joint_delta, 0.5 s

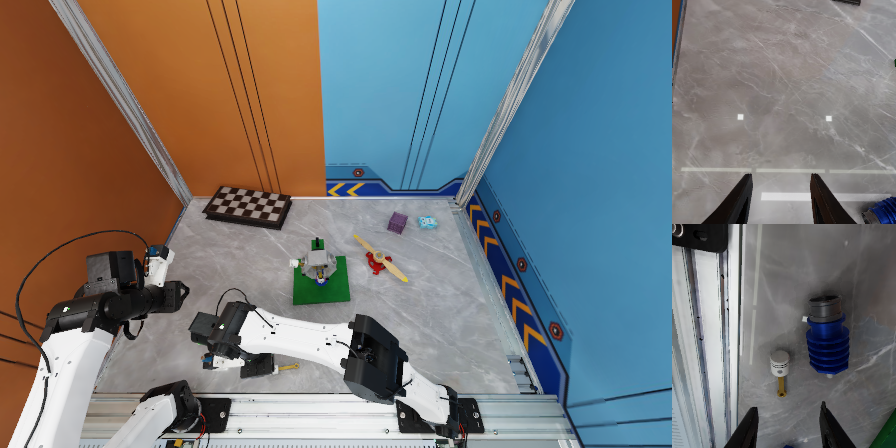R joints 76 127 118 -79 2 -24, 104 116 89, 2 0 -100, 98 17 2, 44. L joints 15 52 55 -58 9 11, 236 340 189, 56 -1 -83, 0 -100 1, 43. Camera -54 -64 796, 64 1 -77, 0 -100 -1

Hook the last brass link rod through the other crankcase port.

R502508502478492501501 L500500500501500500501
